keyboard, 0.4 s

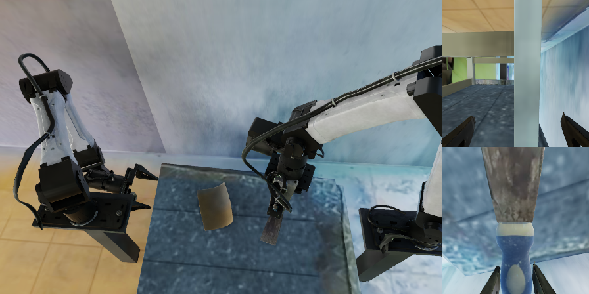R 125 718 352, -1 100 0, -92 -1 40, 33. L -262 890 430, 93 34 -12, 13 0 99, 92. Camera 1119, -4 83 55, 100 5 0

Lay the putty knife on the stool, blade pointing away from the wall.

R> a15 f21 s6 q6 x33 L> x1
